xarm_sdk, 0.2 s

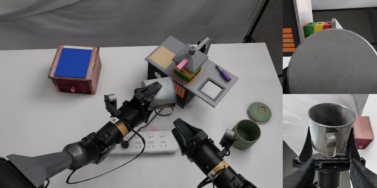R 274 -95 221, 81 59 -3, -2 -2 -100, 45. L 373 -36 223, 71 -71 -3, 0 -4 100, 84. Camera 8 6 847, 51 -1 -86, -2 -100 0
right.set_servo_cartesian([274.0, -94.7, 220.6, -91.6, 0.0, -53.8])
right.set_gripper_position(385)
left.set_servo_cartesian([373.1, -36.5, 222.5, 91.8, -1.6, 44.9])
left.set_gripper_position(718)

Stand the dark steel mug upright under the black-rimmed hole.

right.set_servo_cartesian([281.0, -89.3, 227.5, -90.3, 0.1, -53.8])
right.set_gripper_position(379)
left.set_servo_cartesian([373.4, -36.7, 224.3, 91.4, -1.7, 44.8])
left.set_gripper_position(371)
